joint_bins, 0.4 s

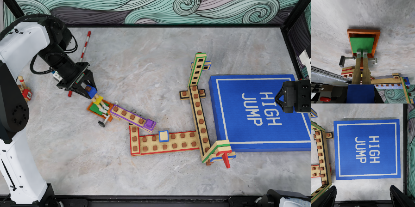R joints -6 68 77 -76 -2 -6, 244 -329 256, 42 0 -91, -1 -100 0, 82. L joints -1 122 101 -85 27 -61, 348 220 107, -26 -45 -85, 89 -45 -3, 30. Camera -3 7 717, 45 0 -89, 0 -100 0

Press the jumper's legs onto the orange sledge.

128 128 128 128 128 128 223 128 129 126 130 128 128 48
